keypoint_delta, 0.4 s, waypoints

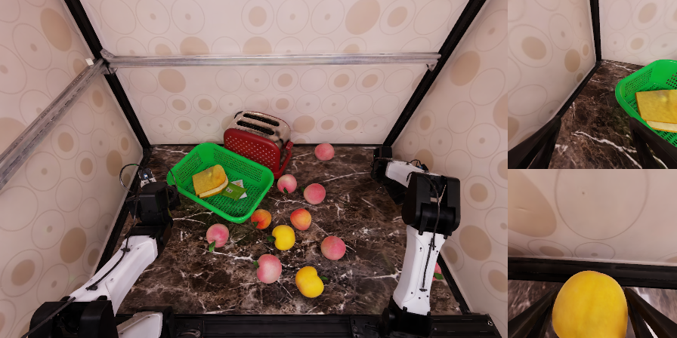R 590 755 514, 79 61 3, 5 -2 -100, 90. L -329 623 412, -49 42 77, 87 14 48, 91. Camera 800, 0 77 64, 100 0 0

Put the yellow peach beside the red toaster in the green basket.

R499505501495504505498504497 L500500500500499500500500500
